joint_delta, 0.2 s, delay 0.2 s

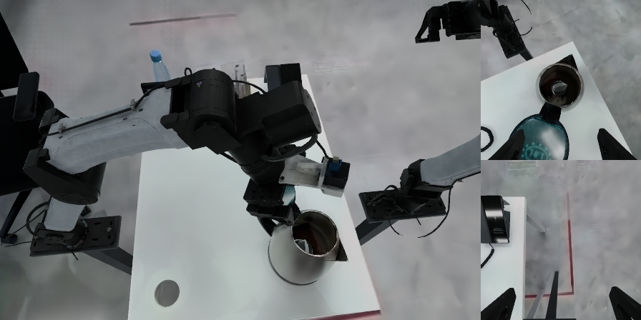R joints -13 76 99 -83 -6 -12, 278 -474 362, 49 0 -87, 0 -100 0, 95. L joints -93 125 144 -78 13 18, -65 -74 320, -24 -49 -84, -90 43 1, 75. Camera -242 35 779, 50 -5 -86, -10 -99 0

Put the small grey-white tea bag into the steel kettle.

L500508515492500502501
